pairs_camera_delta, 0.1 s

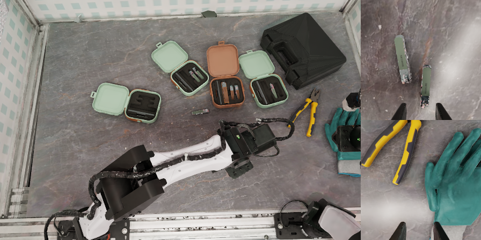R 446 48 811, 0 3 100, 100 -4 0, 30. L 155 121 858, 16 25 96, 50 82 -30, 33. Camera 880, -2 -37 -93

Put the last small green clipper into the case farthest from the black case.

R: position x=+0 y=+0 z=+0 rotation rx=+0.1 ry=-0.1 rz=+0.0 grip=-1 | L: position x=+6 y=+7 z=+2 rotation rx=-1.0 ry=+2.0 rz=+0.4 grip=+1
